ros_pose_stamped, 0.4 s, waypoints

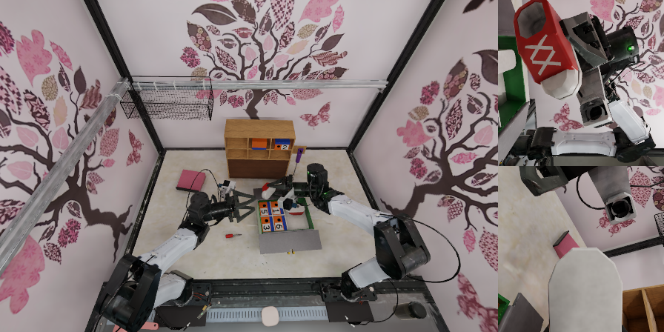R 321 -26 217, 17 96 -23, 43 14 89, 36. L 242 52 247, 21 -98 0, 0 0 100, 75. Camera -112 77 890, 64 -2 -77, -2 -100 1
right_pose: {position: {x: 0.3215, y: -0.0261, z: 0.2166}, orientation: {x: -0.227, y: -0.750, z: -0.617, w: 0.075}}
right_gripper: {position: 0.0360}
left_pose: {position: {x: 0.2424, y: 0.0520, z: 0.2472}, orientation: {x: 0.704, y: 0.075, z: 0.074, w: 0.702}}
left_gripper: {position: 0.0750}

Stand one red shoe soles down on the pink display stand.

right_pose: {position: {x: 0.2789, y: -0.0188, z: 0.2479}, orientation: {x: 0.013, y: -0.708, z: -0.706, w: 0.004}}
right_gripper: {position: 0.0315}
left_pose: {position: {x: 0.2424, y: 0.0520, z: 0.2473}, orientation: {x: 0.704, y: 0.075, z: 0.075, w: 0.702}}
left_gripper: {position: 0.0757}
